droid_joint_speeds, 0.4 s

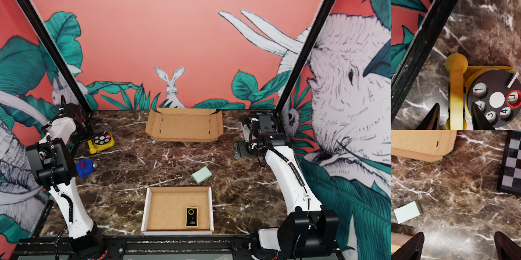R joints 4 77 71 -53 -3 -5, 331 -270 193, 49 9 -86, 17 -98 0, 84. L joints 18 125 105 -48 -4 -11, 478 474 69, 31 18 -93, 50 -86 0, 41. Camera -126 -58 870, 64 -1 -77, -1 -100 0

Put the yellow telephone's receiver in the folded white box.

[0.00, 0.00, 0.00, 0.00, 0.00, 0.00, 0.14, 0.00, 0.00, 0.00, 0.00, 0.00, 0.00, 0.57]
